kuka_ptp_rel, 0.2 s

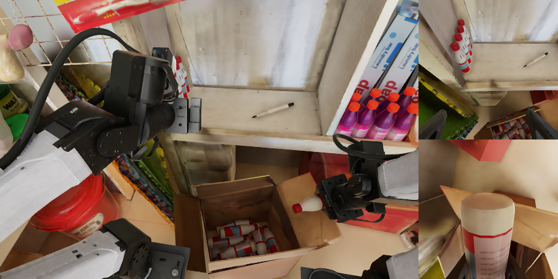R joints 1 92 20 2 -13 66, 241 -188 428, 32 23 -92, -82 -41 -39, 39. L joints -24 47 43 -33 -19 -12, 275 172 706, 84 0 -55, -1 -100 -1, 92. Camera -85 1 1038, 63 19 -75, 18 -98 -10

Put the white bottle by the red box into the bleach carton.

R: PTP_REL {A1 17.69, A2 3.30, A3 -0.24, A4 4.07, A5 7.95, A6 13.47}
R: GRIP(28.8)
